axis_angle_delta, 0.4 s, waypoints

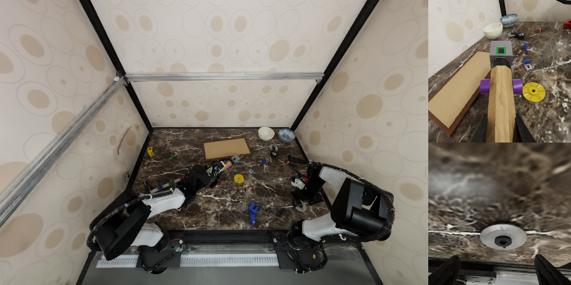R 152 -394 40, -29 1 -96, 10 -99 -4, 82. L 297 31 138, 63 -68 -37, -77 -59 -24, 28. Camera -55 64 799, 63 -1 -77, -1 -100 0

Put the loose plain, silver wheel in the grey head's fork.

right position: 0.0 -0.5 -2.5; rotation: -0.88 -0.46 0.05 2.1; gripper: 8.2
left position: 0.0 0.0 0.0; rotation: 0.63 -0.67 -0.40 0.1; gripper: 0.0
